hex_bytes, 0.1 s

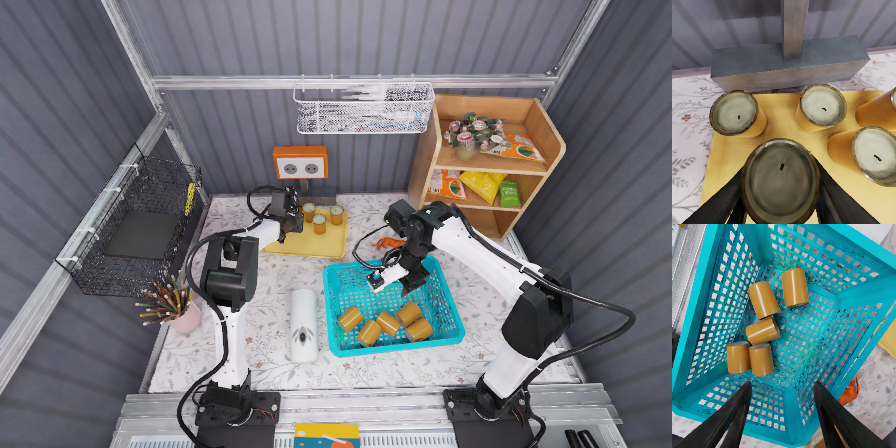R 149 709 379, -21 97 -11, -52 -2 86, 64. L -160 810 685, 9 71 70, 99 -1 -12, 50. Camera 873, -1 77 63, 100 1 0

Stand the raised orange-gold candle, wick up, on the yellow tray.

7FA7F78388257F27F04D98007F68078007FD809EA2
